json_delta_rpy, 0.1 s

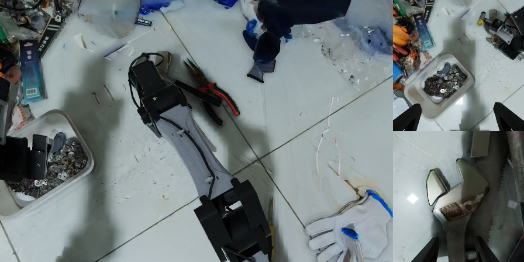R 432 67 18, 23 3 -97, 75 -64 16, 46. L 280 273 299, 46 0 -89, -2 -100 -1, 92. Camera 188 -31 887, 24 3 -97, 12 -99 0

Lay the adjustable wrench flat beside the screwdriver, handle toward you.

{"right": {"position": {"x": 0.4, "y": -0.1, "z": 0.6}, "grip": 0.00}}
